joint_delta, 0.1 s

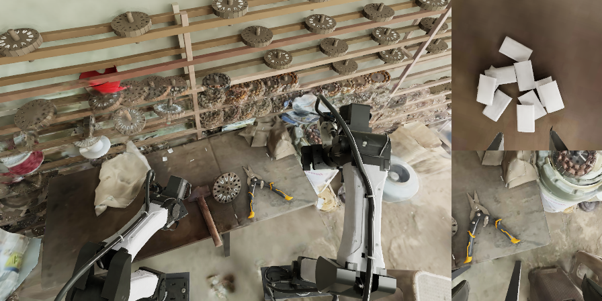R joints -14 77 100 -85 -5 -12, 271 -280 307, 47 -2 -88, -1 -100 2, 92. L joints -20 76 38 -40 -14 -48, 238 191 37, 29 17 -94, 51 -86 0, 35. Camera -102 0 912, 57 -2 -82, -6 -100 -2

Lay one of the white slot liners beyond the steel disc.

L496511487522499497499
